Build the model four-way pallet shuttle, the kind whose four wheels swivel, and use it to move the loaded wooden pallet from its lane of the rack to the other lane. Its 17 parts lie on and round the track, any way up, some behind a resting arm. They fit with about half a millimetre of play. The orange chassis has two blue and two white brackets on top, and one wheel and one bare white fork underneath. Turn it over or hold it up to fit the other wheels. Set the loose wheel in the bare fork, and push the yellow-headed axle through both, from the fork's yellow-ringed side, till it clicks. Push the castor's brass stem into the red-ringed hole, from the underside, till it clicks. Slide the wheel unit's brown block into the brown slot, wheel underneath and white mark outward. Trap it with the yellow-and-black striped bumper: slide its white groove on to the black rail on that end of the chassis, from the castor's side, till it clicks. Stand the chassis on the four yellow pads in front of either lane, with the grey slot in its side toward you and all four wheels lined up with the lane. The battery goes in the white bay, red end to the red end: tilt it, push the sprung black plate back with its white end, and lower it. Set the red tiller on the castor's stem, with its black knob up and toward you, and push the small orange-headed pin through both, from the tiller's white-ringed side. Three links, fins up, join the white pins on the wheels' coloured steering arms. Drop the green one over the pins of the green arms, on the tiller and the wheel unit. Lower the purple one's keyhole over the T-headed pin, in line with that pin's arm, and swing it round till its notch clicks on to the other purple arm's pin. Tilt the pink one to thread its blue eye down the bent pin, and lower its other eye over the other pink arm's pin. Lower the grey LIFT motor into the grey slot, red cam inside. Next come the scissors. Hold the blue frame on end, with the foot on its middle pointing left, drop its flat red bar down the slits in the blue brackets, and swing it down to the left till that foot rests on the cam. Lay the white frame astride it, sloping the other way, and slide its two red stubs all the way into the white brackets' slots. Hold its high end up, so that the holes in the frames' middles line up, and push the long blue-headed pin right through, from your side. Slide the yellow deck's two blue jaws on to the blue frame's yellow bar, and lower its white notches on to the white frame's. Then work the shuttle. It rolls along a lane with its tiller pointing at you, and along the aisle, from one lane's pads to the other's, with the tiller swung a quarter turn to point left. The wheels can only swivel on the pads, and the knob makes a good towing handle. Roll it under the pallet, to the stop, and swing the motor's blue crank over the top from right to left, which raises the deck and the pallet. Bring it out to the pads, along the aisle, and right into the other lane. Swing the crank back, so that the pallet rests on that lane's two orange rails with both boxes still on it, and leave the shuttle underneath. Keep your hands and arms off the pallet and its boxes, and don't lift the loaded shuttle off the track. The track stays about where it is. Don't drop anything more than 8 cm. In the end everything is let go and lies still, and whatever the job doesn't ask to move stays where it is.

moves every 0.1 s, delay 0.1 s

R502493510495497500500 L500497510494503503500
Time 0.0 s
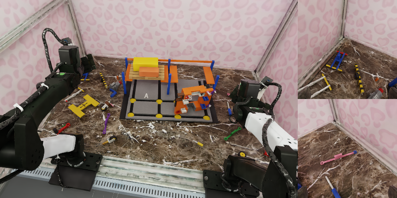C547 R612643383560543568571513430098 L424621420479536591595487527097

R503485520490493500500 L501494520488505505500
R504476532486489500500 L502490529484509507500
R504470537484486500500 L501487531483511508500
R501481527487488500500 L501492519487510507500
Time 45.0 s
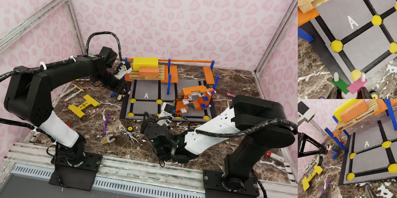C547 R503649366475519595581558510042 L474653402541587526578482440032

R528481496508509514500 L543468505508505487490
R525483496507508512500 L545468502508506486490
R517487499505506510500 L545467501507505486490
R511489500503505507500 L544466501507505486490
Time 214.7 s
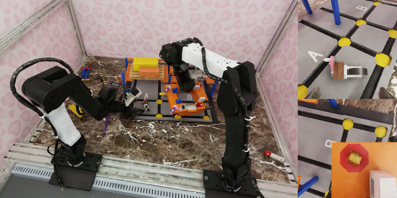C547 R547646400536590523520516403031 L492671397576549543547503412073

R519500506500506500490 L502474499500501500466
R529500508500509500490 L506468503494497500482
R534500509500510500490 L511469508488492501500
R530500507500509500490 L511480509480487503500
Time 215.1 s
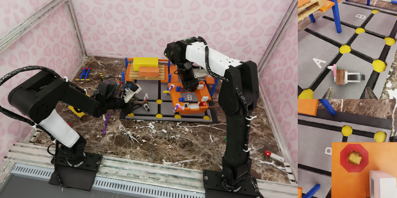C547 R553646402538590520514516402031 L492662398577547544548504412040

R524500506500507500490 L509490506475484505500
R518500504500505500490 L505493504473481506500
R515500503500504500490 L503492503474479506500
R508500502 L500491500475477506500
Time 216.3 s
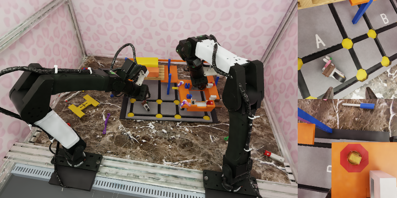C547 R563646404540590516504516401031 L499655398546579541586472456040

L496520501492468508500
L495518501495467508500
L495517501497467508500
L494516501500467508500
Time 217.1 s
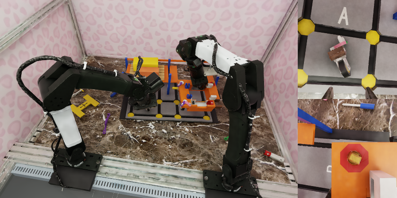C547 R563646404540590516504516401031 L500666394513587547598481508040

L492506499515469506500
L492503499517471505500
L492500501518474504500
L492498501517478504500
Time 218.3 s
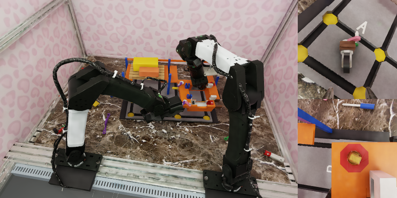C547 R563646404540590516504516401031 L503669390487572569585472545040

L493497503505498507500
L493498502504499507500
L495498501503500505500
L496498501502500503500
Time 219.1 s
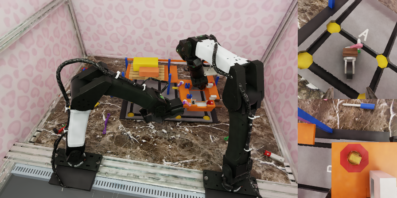C547 R563646404540590516504516401031 L501668391482567572585475545040

hold
L498508509500499500500
L496513516
L495514516
L493516517
L495515515
L496515513
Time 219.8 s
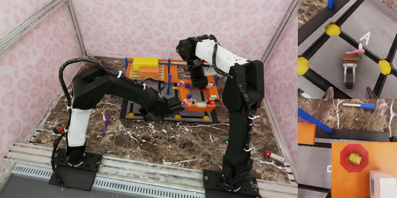C547 R563646404540590516504516401031 L500671395481567572585474547040

L497512510
L497511508
L498510508
L497512508
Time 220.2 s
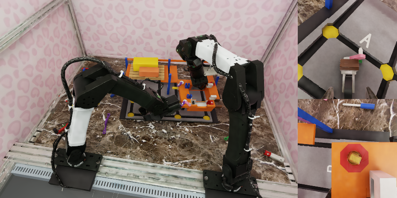C547 R563646404540590516504516401031 L499673398481566572585474546040

L496511507
L496511506499501501500
L496510506
L496509505
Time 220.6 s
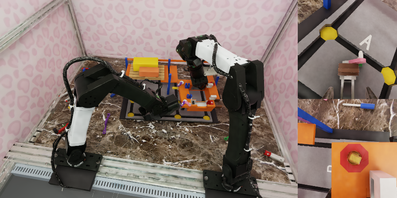C547 R563646404540590516504516401031 L499675400481566573585474546040

L496508503
L497506502
L497506501
L496506501
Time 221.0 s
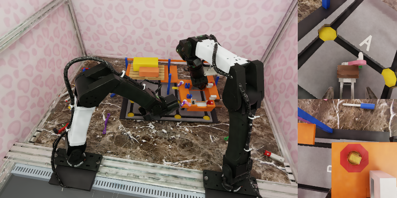C547 R563646404540590516504516401031 L499676401481566573585474546040

L496506501
L497505501
L499503501
L501502500
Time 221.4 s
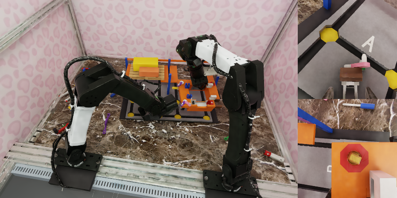C547 R563646404540590516504516401031 L498676401480566573585475546040

L501502499
L500502498
L500502498
hold
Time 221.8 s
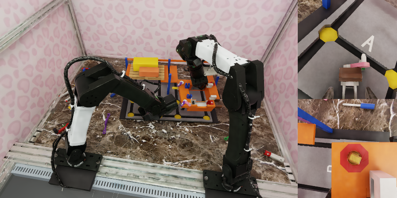C547 R563646404540590516504516401031 L498677401481566572585475546040

hold
hold
hold
L500500500500499500460
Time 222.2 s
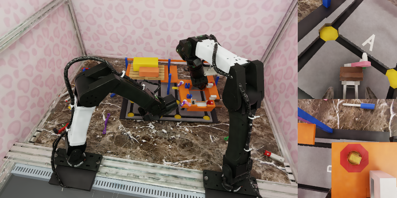C547 R563646404540590516504516401031 L498677401481567572585475546040

L500500500500499500460
L500499500500499500483
L500499500500499500485
L500500500500500500485
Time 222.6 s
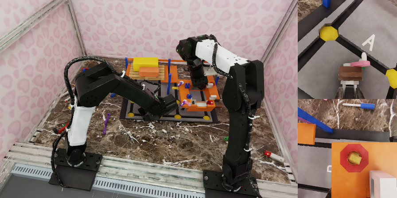C547 R563646404540590516504516401031 L498677401481567572585475546016

L501499500500500500485
hold
hold
hold
hold
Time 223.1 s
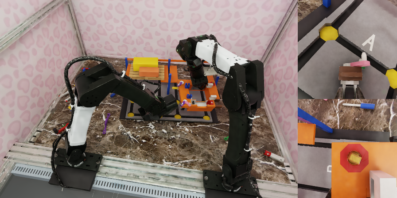C547 R563646404540590516504516401031 L498677401481567572585475546016

L501488499
L501477498
L500473499496505502490
L500470500492508504490
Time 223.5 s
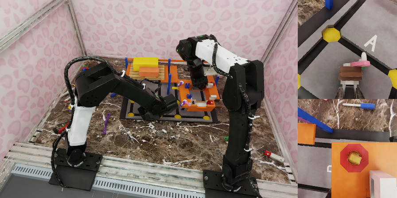C547 R563646404540590516504516401031 L497676401479568571586479546016

L500472498489514506490
L500475497486517507490
L499480494485520508490
L501481493485522508490
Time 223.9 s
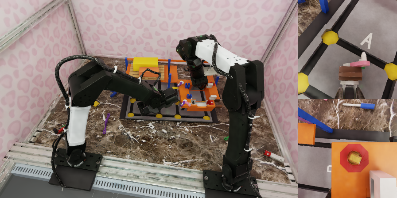C547 R563646404540590516504516401031 L497671400481574564592489539016

L503480492485523507490
L503479492486524505490
L503478492486525504490
L503478491487526503490
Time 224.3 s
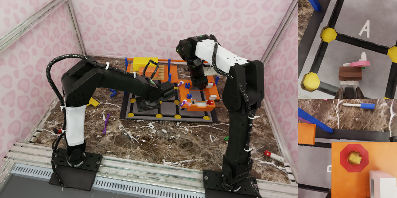C547 R563646404540590516504516401031 L497669397486583554598503521016

L504477490488527502490
L505476489488527502490
L505475489489527500490
L505474489490528499490
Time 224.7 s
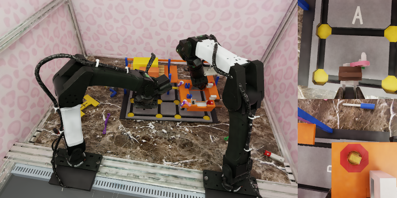C547 R563646404540590516504516401031 L496666394493590544599510497016

L504474488491528498490
L505473487492529497490
L506472487493529496490
L506471487493529495490
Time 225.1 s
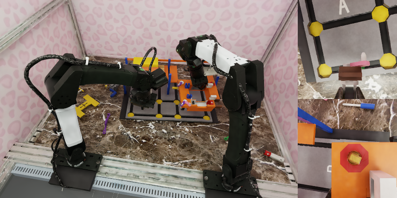C547 R563646404540590516504516401031 L496662390500594533595510472016

L506470487494530494490
L506469486495530493490
L506469485496530492490
L506468484496530491490
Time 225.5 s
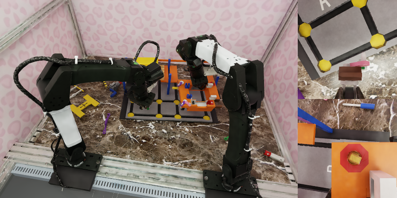C547 R563646404540590516504516401031 L496657385509597523585505448016

L507467484497530489490
L506467484498530488490
L506466483499530487490
L506465483500531487490
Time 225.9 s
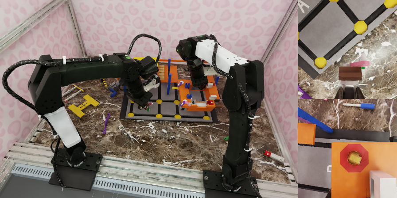C547 R563646404540590516504516401031 L495651380518598512569496428016

L507465483501531486490
L507464483502530485490
L505464482503530484490
L505463481503530483490
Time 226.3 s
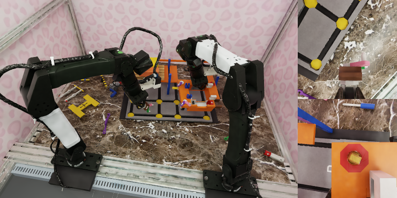C547 R563646404540590516504516401031 L495645375527596503547490412016

L505462481504529482490
L505462481505529482490
L505462480506529481490
L505461479506529480490
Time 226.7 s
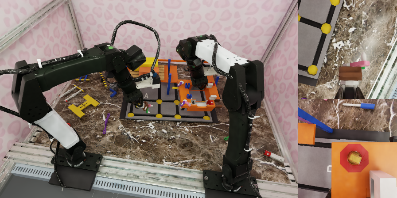C547 R563646404540590516504516401031 L494638370537593495523486404016

L504461479507529479490
L504460478507528478490
L503460478508528478490
L503459477509527477490
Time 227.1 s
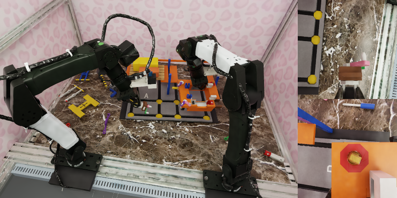C547 R563646404540590516504516401031 L493631364546588487498487401016

L503460478510527476490
L503460479510526476490
L506467488508520480490
L508474495506514484490
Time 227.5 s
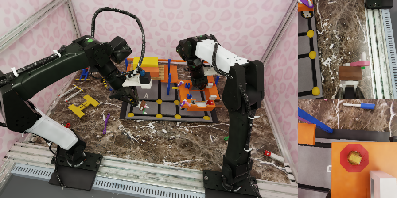C547 R563646404540590516504516401031 L491624359555581481475494403016

L509480501504509488490
L510484504503506490490
L510486503502505491490
L509486500502504491490
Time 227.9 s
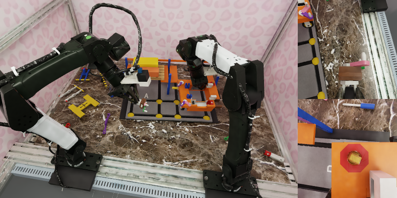C547 R563646404540590516504516401031 L492622360557579479469498405016

L508485498502504491490
L507485498502503491490
L507485498502503491490
L507485498502503491490
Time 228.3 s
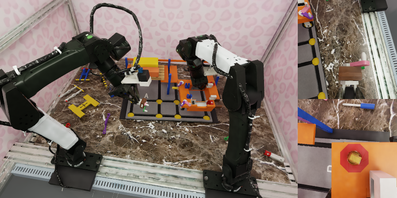C547 R563646404540590516504516401031 L492622360557579479468497405016

L507486499503503491490
L506488500503502493490
L504492501503501495490
L502495501502500497490
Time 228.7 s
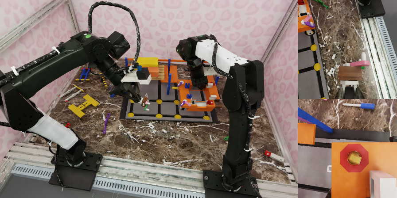C547 R563646404540590516504516401031 L494619360561576478466500406016

hold
hold
hold
L499502500
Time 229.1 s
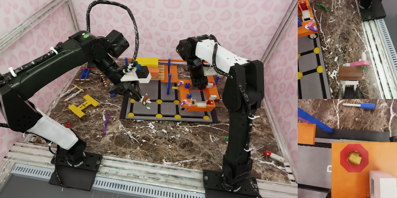C547 R563646404540590516504516401031 L494618360563575479465503406016

L499502500
L499502500
L499502500
L499502500
L499502500
L499502500
L499502500
L499502500
L499502500
L499502500
L499502500
L499502500
R497499500500493503490 L499502500
R494499500500485506490
R492498499501478509490
R491495499503475510490
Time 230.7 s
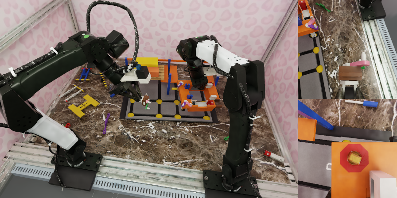C547 R562648404536591518510515402031 L494618360563575479466502406016

R489491501505473510490
R486490504507472510490
R485492505508471509490
R484492506509471508490
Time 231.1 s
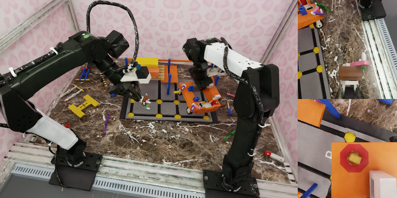C547 R561646402523594526532518407031 L494618360563575479466502406016

R484490507511470507490
R483488509512470507490
R483487509514471506490
R483485510516471505490
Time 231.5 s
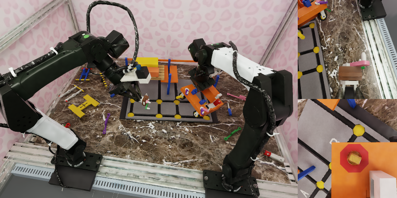C547 R558645401510593534554524419031 L494618360563575479466502406016

R483484510517471504490
R483482511518471504490
R483480512520472504490
R483479512521472503490
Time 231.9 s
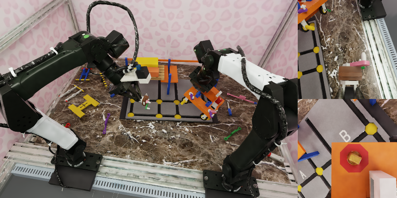C547 R556644399497590543572531438031 L494618360563575479466502406016

R482478512523472502490
R481476513524472502490
R481474513526473501490
R482472513527473500490
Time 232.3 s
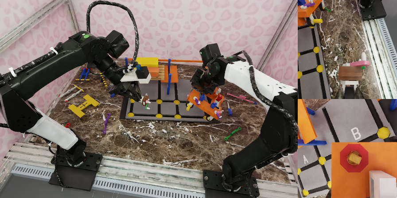C547 R554642397486585550584537461031 L494618360563575479466502406016

R482470513528474500490
R482468513529474499490
R482467513530475499490
R482466512531475498490
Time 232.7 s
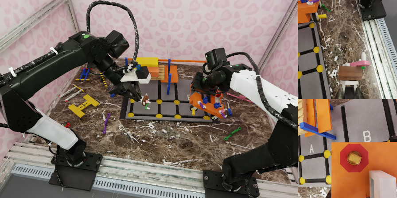C547 R552640395476578557592538487031 L494618360563575479466502406016

R483465511532475497490
R483463510534475497490
R483462510535476497490
R483460509536477496490
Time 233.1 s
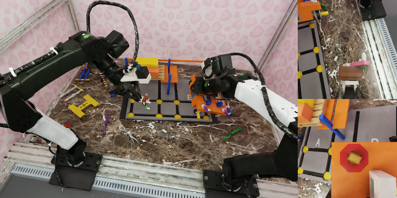C547 R551639392467570563594533512031 L494618360563575479466502406016

R482459509536477496490
R483457508537477495490
R483456506538478495490
R484456505539479494490
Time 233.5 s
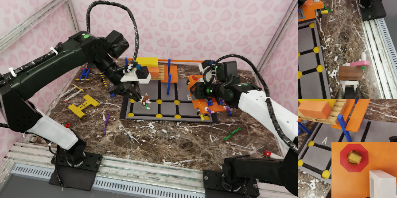C547 R549637390459561568591523535031 L494618360563575479466502406016

R485457507533483497490
R487459511528488500490
R489461514523492502490
R490464513521494503490
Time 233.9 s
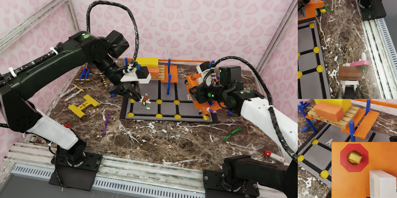C547 R548635388453554570587512548031 L494618360563575479466502406016

R490465512519495503490
R491466512519495504490
R491467512518496504490
R493469512516497504490
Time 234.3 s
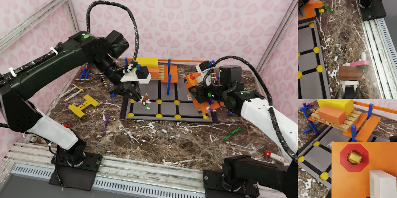C547 R547634388451551571585510551031 L494618360563575479466502406016

R495472512514498503490
R497476511512499502490
R498480509510500502490
R499484507508500502490
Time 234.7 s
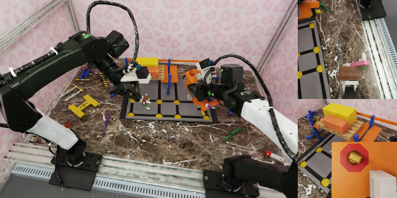C547 R545630390449545573584508554031 L494618360563575479466502406016

R500488506505500501490
R500493504503500501490
R500496502
R500498501
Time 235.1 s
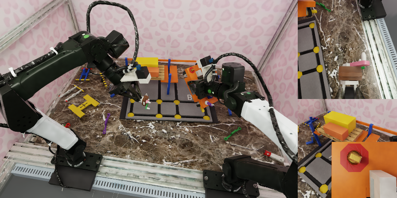C547 R545627391448540575584506555031 L494618360563575479466502406016

hold
hold
R499498496506497497490
R497495492513493494490
R496493487518490491490
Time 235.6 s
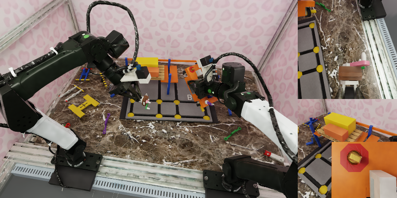C547 R545626391447538576583504556031 L494618360563575479466502406016

R496493485521488489490
R495493485523488488490
R495493486524488487490
R493494486524488487490
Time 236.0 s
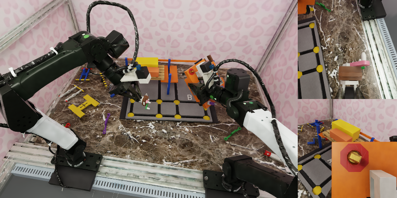C547 R544624387442528577576485563031 L494618360563575479466502406016

R493493486524488487490
R489493487524487487490
R486494488524486487490
R481495493524484488490
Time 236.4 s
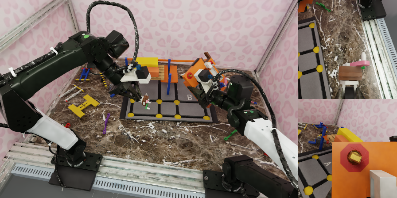C547 R543622383436518575566462565031 L494618360563575479466502406016

R477496496523483488490
R470499502521481489490
R466501504520480490490
R461504505519478492490
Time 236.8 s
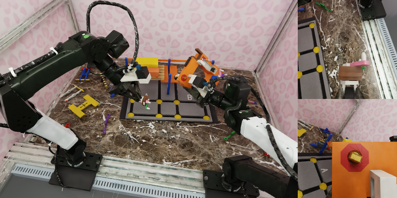C547 R536622383426512567550443565031 L494618360563575479466502406016

R459502505520477493490
R458500504522477495490
R458497503523476496490
R458497500525476497490
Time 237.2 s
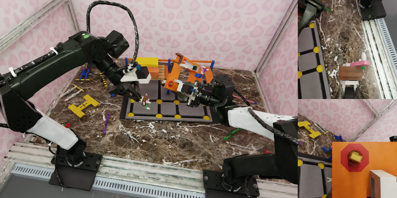C547 R525629386414511550530433568031 L494618360563575479466502406016

R459501498525476498490
R460509494524476499490
R462516491523477499490
R464521488522477500490
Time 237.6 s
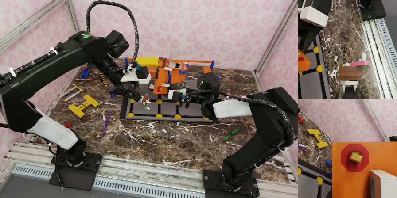C547 R512634387405506530513420558031 L494618360563575479466502406016

R466522485522478500490
R477514488517484501490
R480515486518484502490
R482517486517485502490
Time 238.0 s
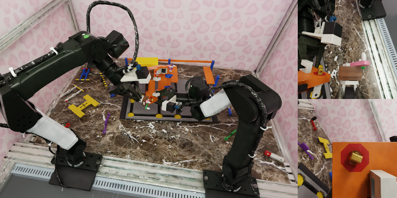C547 R503641384401502511503411545031 L494618360563575479466502406016

R484517489514487501490
R486520487513487501490
R489519487515487501490
R491517490512490501490
